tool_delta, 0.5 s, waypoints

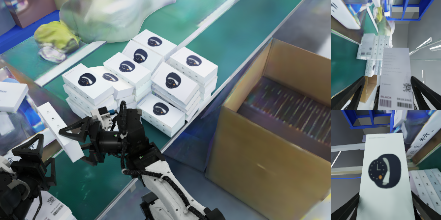R -253 657 425, -100 4 4, 4 100 -6, 79. L -317 678 412, 12 12 99, -3 -99 13, 94. Camera 912, 0 78 63, 100 1 0

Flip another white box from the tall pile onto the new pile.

R499492501504500494490 L497527499489500503501
